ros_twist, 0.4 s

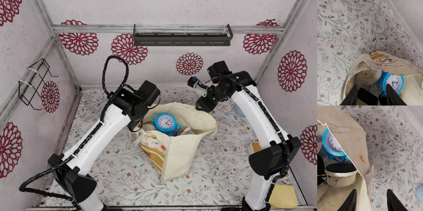R 393 -131 268, 34 29 -89, 77 -63 9, 46. L 319 160 283, 50 19 -84, 73 -61 30, 45. Camera -128 62 891, 64 -1 -77, -1 -100 0

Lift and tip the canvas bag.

right_twist: {linear: {x: -0.001, y: 0.000, z: -0.002}, angular: {x: 0.00, y: 0.00, z: 0.00}}
right_gripper: {position: 0.046}
left_twist: {linear: {x: -0.003, y: -0.006, z: -0.001}, angular: {x: -0.01, y: 0.00, z: -0.01}}
left_gripper: {position: 0.046}
